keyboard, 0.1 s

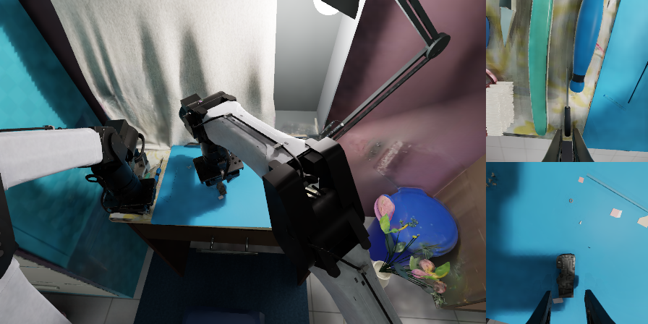R -73 537 341, -4 100 6, 92 1 38, 35. L -259 553 271, 0 100 -1, 100 0 7, 13. Camera 570, -2 80 60, 100 3 0

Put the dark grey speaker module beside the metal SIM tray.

R> f3 w1 L> x1
